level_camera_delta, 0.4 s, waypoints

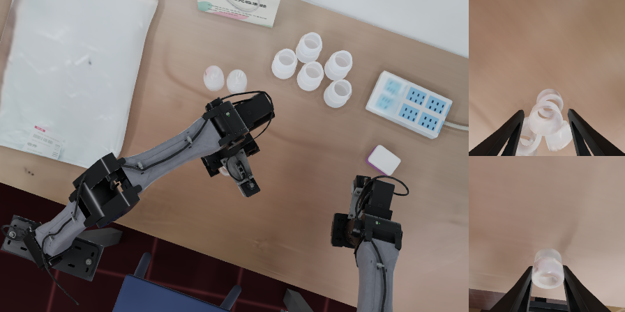R 246 1380 -43, -2 100 -2, 99 2 -12, 44. L -9 1377 109, 8 96 -27, -88 -6 -48, 68. Camera 1412, 0 100 9, 100 0 0

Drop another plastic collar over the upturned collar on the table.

R500500500500500500492 L500499500500500500497
